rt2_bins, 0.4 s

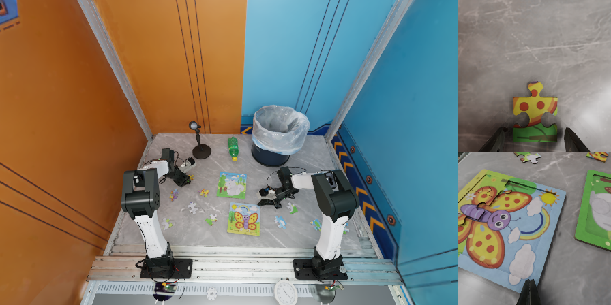R 272 -95 21, -19 78 -59, 97 24 0, 0. L 417 293 17, 30 -30 -91, -71 -71 0, 53. Camera -122 48 897, 64 1 -77, 1 -100 -1

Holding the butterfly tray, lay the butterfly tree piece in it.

0 128 128 127 128 128 128 255 128 128 127 128 128 128 110
